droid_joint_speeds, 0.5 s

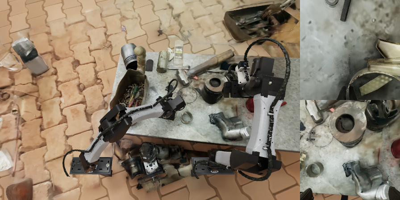R joints -13 77 97 -84 -5 -11, 274 -365 270, 44 -1 -90, -1 -100 1, 93. L joints -59 129 99 -47 -14 -44, 281 -81 -7, 32 -7 -95, -24 -97 0, 6. Camera -123 6 951, 46 0 -89, 0 -100 0

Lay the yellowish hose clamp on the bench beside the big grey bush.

[0.00, 0.00, 0.00, 0.00, 0.00, 0.00, 0.00, 0.00, 0.00, 0.01, 0.00, 0.00, -0.01, 0.78]
